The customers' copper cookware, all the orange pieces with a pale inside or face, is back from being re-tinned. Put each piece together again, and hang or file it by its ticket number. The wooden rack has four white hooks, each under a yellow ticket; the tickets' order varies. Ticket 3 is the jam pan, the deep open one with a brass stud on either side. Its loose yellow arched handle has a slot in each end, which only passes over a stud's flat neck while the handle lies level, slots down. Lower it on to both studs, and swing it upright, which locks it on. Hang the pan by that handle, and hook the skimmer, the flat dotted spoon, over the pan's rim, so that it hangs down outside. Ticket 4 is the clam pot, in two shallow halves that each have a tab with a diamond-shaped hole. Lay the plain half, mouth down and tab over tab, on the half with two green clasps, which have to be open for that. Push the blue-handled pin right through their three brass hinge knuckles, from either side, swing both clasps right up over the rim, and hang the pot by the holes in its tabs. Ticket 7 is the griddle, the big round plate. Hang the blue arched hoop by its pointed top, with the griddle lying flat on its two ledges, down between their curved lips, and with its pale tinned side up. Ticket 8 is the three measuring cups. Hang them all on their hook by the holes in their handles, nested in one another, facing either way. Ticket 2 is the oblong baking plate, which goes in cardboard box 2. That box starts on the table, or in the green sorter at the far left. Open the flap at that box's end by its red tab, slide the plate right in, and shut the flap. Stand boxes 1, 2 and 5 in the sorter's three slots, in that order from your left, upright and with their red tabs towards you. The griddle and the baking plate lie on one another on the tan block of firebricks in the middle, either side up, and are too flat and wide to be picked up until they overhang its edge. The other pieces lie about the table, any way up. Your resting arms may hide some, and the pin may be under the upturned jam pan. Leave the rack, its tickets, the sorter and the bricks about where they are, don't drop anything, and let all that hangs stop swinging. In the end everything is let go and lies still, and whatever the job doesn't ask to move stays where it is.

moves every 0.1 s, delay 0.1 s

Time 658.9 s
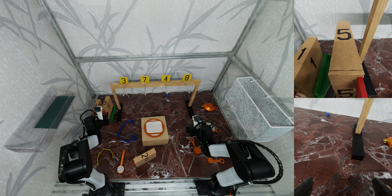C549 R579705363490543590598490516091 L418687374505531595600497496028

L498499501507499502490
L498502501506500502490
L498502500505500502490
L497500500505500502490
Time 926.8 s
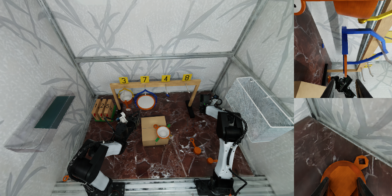C549 R628710399565562544561492421041 L482674365544501590503400500033

R482439497508495497490
R480434501510494497490
R480431502512494497490
R482427503514494497490
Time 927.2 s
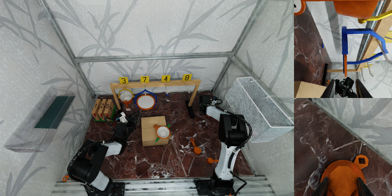C549 R622708389561570537566481427041 L482674365544501590503400500033

R482425501515494497490
R480424500515494497490
R480427500514494497490
R479429499514494497490
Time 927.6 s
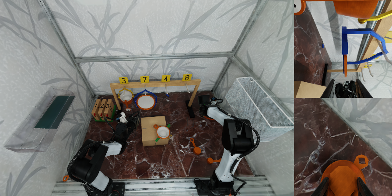C549 R616699379559573536570476433041 L482674365544501590503400500033

R479431497513494497490
R478433495512494498490
R483438502514495498490
R478434496511494498490
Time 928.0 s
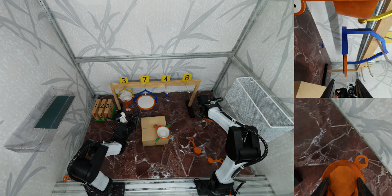C549 R609691370557575533575470441041 L482674365544501590503400500033

R471428489509493499490
R476433498512494499490
R475431503515495500490
R476436505516496501490
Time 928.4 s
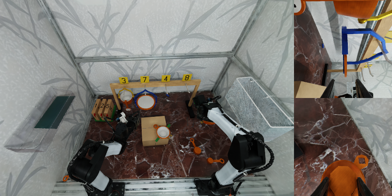C549 R602683360555578529579462451041 L482674365544501590503400500033

R471439503515495502490
R473443507518496503490
R472446504520495505490
R470450501520494506490
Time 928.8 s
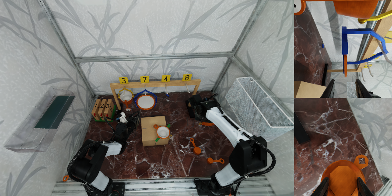C549 R595676353554580527582459460041 L482674365544501590503400500033

R463452498520492508490
R468457503521494508490
R468464502521494509490
R466470500522493511490
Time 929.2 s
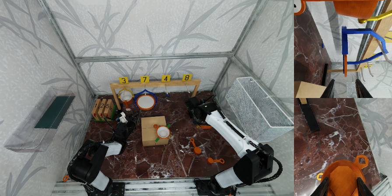C549 R586671346549581532586461468041 L482674365544501590503400500033

R460474496522491512490
R465473502523493513490
R465473503524493514490
R463476501524492516490
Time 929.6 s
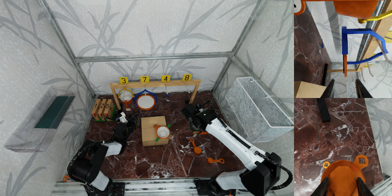C549 R578672337542583537591464477041 L482674365544501590503400500033

R457478497524490517490
R461475505524493517490
R459474506524493519490
R456476504523493520490
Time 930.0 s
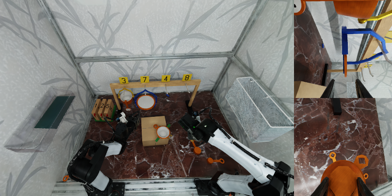C549 R571674328534584543594468487041 L482674365544501590503400500033

R451478497523490521490
R457475503522493521490
R456475503521494523490
R452476501521494524490
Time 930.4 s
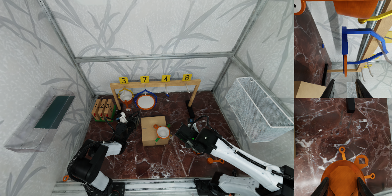C549 R564675320524583549596473498041 L482674365544501590503400500033

R445478495520491525490
R452475501519494524490
R452474502519495525490
R449474499519494526490
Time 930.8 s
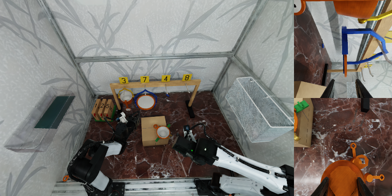C549 R556678313513583554597479509041 L482674365544501590503400500033

R443475492518492527490
R451472499517495527490
R450471499516496528490
R447472496516495529490
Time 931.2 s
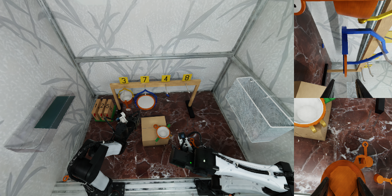C549 R548680306503582557596483520041 L482674365544501590503400500033

R440473488516492530490
R446472493514494529490
R445472492513495530490
R443473489512495530490
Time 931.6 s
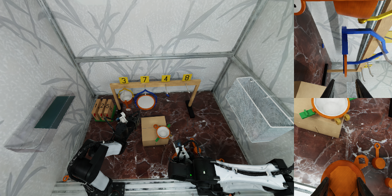C549 R540682298490579560594488531041 L482674365544501590503400500033

R438475482511492531490
R444474487509495529490
R443473487508495530490
R439471484508494531490
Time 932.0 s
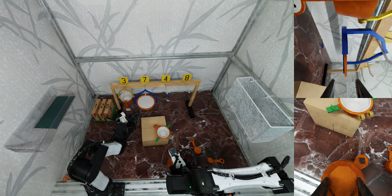C549 R532684291479577561590491542041 L482674365544501590503400500033

R434472477507491532490
R440470481506493531490
R440477486506492531490
R439484490506489530490
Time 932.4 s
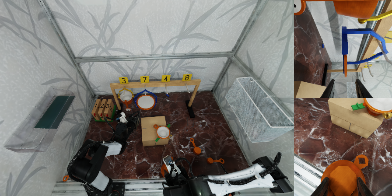C549 R524687284467573560585496552041 L482674365544501590503400500033

R437489490507487529490
R441489501507487528490
R445486512506488528490
R449484521505489528490
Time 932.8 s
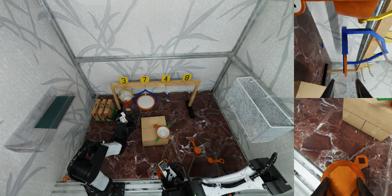C549 R520699284459571558578493563041 L482674365544501590503400500033

R450476520504491527490
R450471517505491527490
R450466515505491528490
R454466515505493527490
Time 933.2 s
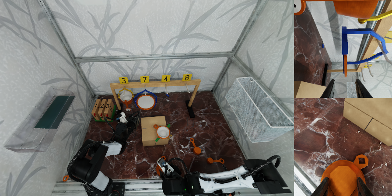C549 R519707291456571555573492568041 L482674365544501590503400500033

R457464515505494526490
R456461512505495526490
R459462511505496525490
R462464510505497523490
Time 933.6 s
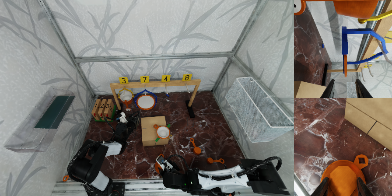C549 R517709294452569554570494571041 L482674365544501590503400500033

R465465510504497522490
R467467511504497521490
R469469511504497520490
R470469509504497519490
